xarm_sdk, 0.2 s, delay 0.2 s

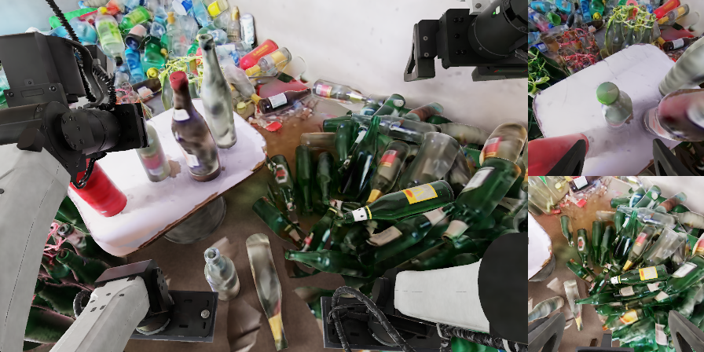R 276 -239 590, 49 1 -87, 3 -100 0, 94. L 259 260 487, 74 14 -66, 18 -98 -1, 61. Camera -83 -1 832, 58 3 -81, 4 -100 -1
right.set_servo_cartesian([276.1, -238.7, 590.1, 179.8, -29.4, 1.9])
right.set_gripper_position(850)
left.set_servo_cartesian([258.6, 260.2, 487.0, -179.2, -48.6, 10.0])
left.set_gripper_position(552)

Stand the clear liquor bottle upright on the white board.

left.set_servo_cartesian([262.9, 265.4, 497.4, -179.9, -52.1, 12.1])
left.set_gripper_position(551)
